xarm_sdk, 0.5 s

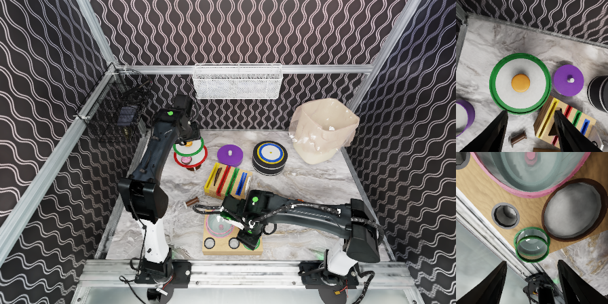R 99 -19 122, -1 -2 -100, 87 -50 1, 66. L 456 228 250, 50 1 -86, 18 -98 9, 60. Camera -130 56 870, 63 1 -77, 1 -100 -1
right.set_servo_cartesian([99.2, -19.0, 121.6, 179.7, 1.4, 59.9])
right.set_gripper_position(608)
left.set_servo_cartesian([456.4, 228.2, 250.4, 173.8, -29.6, 13.7])
left.set_gripper_position(555)

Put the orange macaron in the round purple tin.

right.set_servo_cartesian([99.2, -19.1, 121.6, 179.7, 1.4, 59.9])
right.set_gripper_position(618)
left.set_servo_cartesian([465.8, 243.3, 232.9, 179.2, -29.9, 10.3])
left.set_gripper_position(565)
